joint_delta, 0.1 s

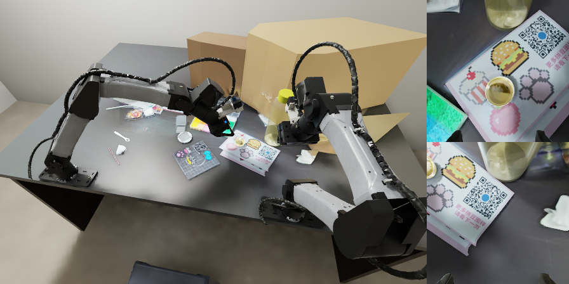R joints 13 44 50 -71 0 0, 167 -361 164, 41 10 -91, 23 -97 0, 63. L joints -66 131 110 -25 0 0, 245 -159 103, 27 -63 -73, -91 -40 1, 55. Camera -326 -203 672, 65 12 -75, 18 -98 0

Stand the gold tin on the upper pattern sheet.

R500500500500500500499 L501471491490503505501
